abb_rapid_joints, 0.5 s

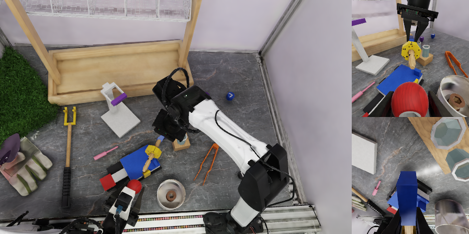R joints 36 105 90 -68 -13 62, 282 -62 135, -2 26 -96, -46 -86 -22, 18. L joints -100 72 20 23 -70 -25, 114 30 139, 87 -45 -21, -47 -88 -5, 43. Camera 5 -6 865, 42 -13 -90, -6 -99 11
T_ROB_R: MoveAbsJ [35.6,104.6,90.2,-68.1,-13.4,61.9], vmax, fine, tool0;
T_ROB_R: g_MoveTo 17.6;
T_ROB_L: MoveAbsJ [-99.6,72.0,19.6,23.4,-69.6,-25.4], vmax, fine, tool0;
T_ROB_L: g_MoveTo 43.3;

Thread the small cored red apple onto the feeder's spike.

T_ROB_R: g_MoveTo 0.0;
T_ROB_L: MoveAbsJ [-96.7,77.1,20.0,39.8,-69.4,-17.2], vmax, fine, tool0;
T_ROB_L: g_MoveTo 37.2;
